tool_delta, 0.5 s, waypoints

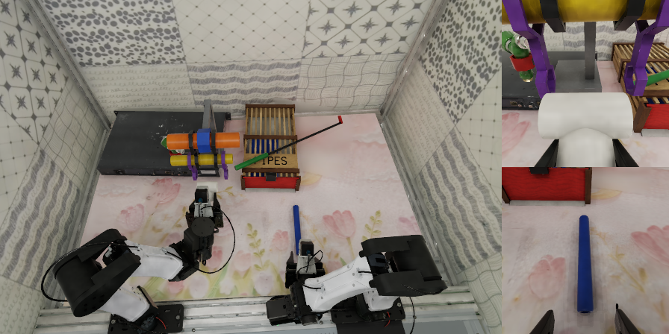R 130 872 282, 3 47 88, 100 -1 -2, 51. L -145 800 440, -1 18 98, 100 2 1, 41. Camera 928, -2 82 57, 100 2 0

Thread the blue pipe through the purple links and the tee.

R495490517504500501490 L500500500501500501459
